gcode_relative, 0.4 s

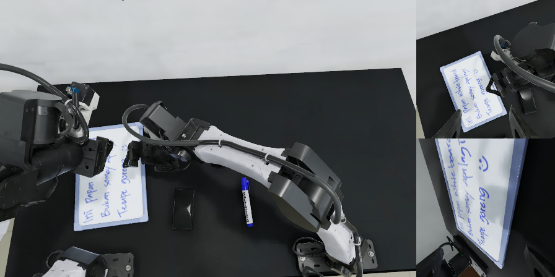R 251 182 72, -15 67 -73, 3 -73 -68, 91. L 245 227 287, 49 -16 -86, -32 -95 0, 55. Camera 55 17 807, 34 -2 -94, -5 -100 0

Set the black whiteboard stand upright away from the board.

T1 G91 G1 X1.7 Y-44.0 Z11.9 A-8.8 B-4.8 C-1.0 S91.8
T2 G91 G1 X0.0 Y0.0 Z0.0 A0.0 B0.0 C0.0 S55.1
